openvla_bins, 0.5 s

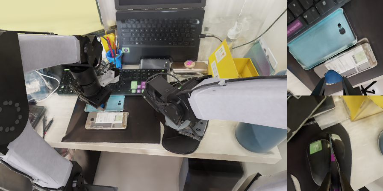R 145 76 572, 38 17 91, 89 22 -41, 16. L -147 34 627, 7 58 81, 84 40 -36, 29. Camera 561, -5 -64 -77

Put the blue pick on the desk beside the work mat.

82 118 134 134 110 128 33 81 123 137 117 110 115 70
